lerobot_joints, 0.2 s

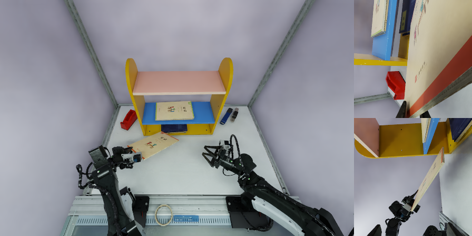R joints 33 43 9 32 -26 91, 206 -88 224, 53 85 -2, -3 -1 -100, 69. L joints 34 40 33 -41 48 108, 230 308 197, 78 -35 -51, -58 -13 -80, 13. Camera -126 65 894, 64 -1 -77, 0 -100 1
{"right_j1.pos": 32.5, "right_j2.pos": 42.8, "right_j3.pos": 9.4, "right_j4.pos": 32.2, "right_j5.pos": -25.7, "right_j6.pos": 90.9, "right_grip.pos": 76, "left_j1.pos": 34.1, "left_j2.pos": 40.4, "left_j3.pos": 32.8, "left_j4.pos": -40.9, "left_j5.pos": 47.5, "left_j6.pos": 107.5, "left_grip.pos": 14}

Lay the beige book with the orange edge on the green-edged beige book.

{"right_j1.pos": 32.5, "right_j2.pos": 42.8, "right_j3.pos": 9.4, "right_j4.pos": 32.2, "right_j5.pos": -25.7, "right_j6.pos": 90.9, "right_grip.pos": 77, "left_j1.pos": 27.6, "left_j2.pos": 42.2, "left_j3.pos": 28.2, "left_j4.pos": -27.9, "left_j5.pos": 52.2, "left_j6.pos": 102.4, "left_grip.pos": 0}
